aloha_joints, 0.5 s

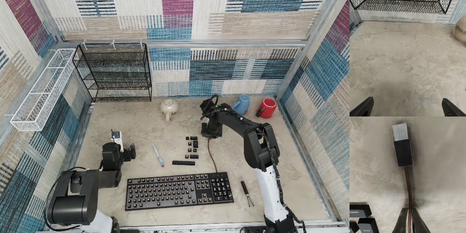R joints 22 135 111 -58 0 31, 450 -119 15, 11 5 -99, -15 -99 -7, 8. L joints 0 89 23 37 0 -1, 385 308 66, 87 1 -49, 2 -100 2, 92. Camera -117 55 899, 63 0 -78, -2 -100 -2
[0.008, 1.555, 0.409, 0.650, -0.002, -0.013, 1.00, 0.386, 2.356, 1.932, -1.010, 0.006, 0.547, 0.08]

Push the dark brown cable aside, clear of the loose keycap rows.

[0.008, 1.555, 0.409, 0.650, -0.002, -0.013, 1.00, 0.330, 2.343, 1.967, -1.128, 0.005, 0.566, 0.00]
